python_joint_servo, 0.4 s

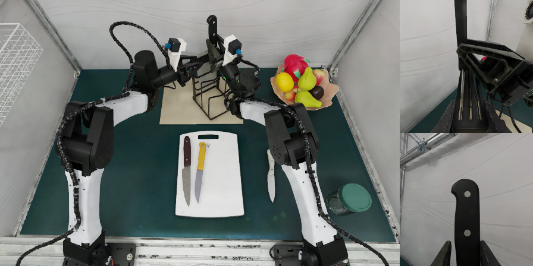R joints 20 150 107 73 -12 4, 620 -33 255, 72 49 50, 54 -84 4, 32. L joints -15 134 96 38 42 0, 579 23 204, 53 -85 0, -85 -53 0, 32. Camera 5 -10 712, 50 3 -87, 1 -100 -3
right.servo_j([0.355, 2.610, 1.869, 1.271, -0.208, 0.074])
right.gripper.move(0.032)
left.servo_j([-0.261, 2.341, 1.669, 0.661, 0.741, 0.008])
left.gripper.move(0.032)

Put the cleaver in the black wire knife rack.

right.servo_j([0.348, 2.638, 1.854, 1.294, -0.205, 0.085])
right.gripper.move(0.000)
left.servo_j([-0.261, 2.342, 1.669, 0.658, 0.743, 0.010])
left.gripper.move(0.000)
